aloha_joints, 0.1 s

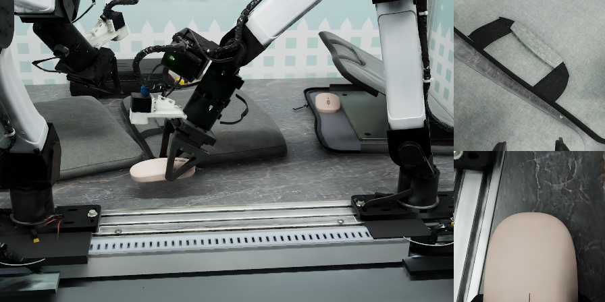R joints 70 101 60 -20 -18 -24, 95 95 54, -13 53 -84, 99 16 -5, 57. L joints -10 60 42 -36 19 25, 266 207 142, 50 -41 -76, -64 -77 0, 33. Camera -865 74 502, 91 -7 -40, -8 -100 0
[-0.175, 1.047, 0.738, -0.624, 0.332, 0.433, 0.36, 1.213, 1.767, 1.041, -0.343, -0.308, -0.427, 0.62]

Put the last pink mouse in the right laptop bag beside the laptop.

[-0.175, 1.047, 0.738, -0.624, 0.332, 0.433, 0.37, 1.150, 1.600, 1.041, -0.559, -0.098, -0.191, 0.17]
